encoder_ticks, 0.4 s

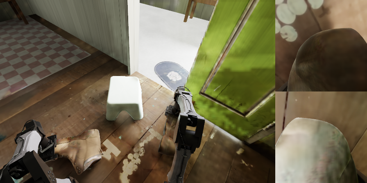R joints -12 124 103 -67 1 9, 414 -319 72, 3 -1 -100, -36 -93 0, 81. L joints 40 84 55 -56 -1 -72, 190 398 79, 4 6 -100, 93 38 6, 81. Camera -47 -63 859, 67 -1 -75, 0 -100 1
1909,3454,3219,1284,2056,2145,81,2500,3001,2671,1408,2040,1224,81

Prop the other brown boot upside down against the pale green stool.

1909,3454,3219,1284,2056,2145,40,2455,2892,2637,1491,2189,1339,41
